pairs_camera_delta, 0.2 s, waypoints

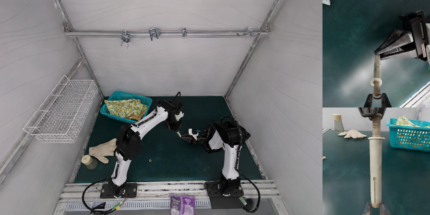R 145 205 909, -99 -5 16, 14 -79 60, 10. L 97 144 834, 34 61 72, 80 21 -56, 11. Camera 882, 1 -65 -76

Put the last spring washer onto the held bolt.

R: grip=-10 | L: position x=-1 y=+0 z=+0 rotation rx=+0.3 ry=+0.0 rz=-0.2 grip=-11
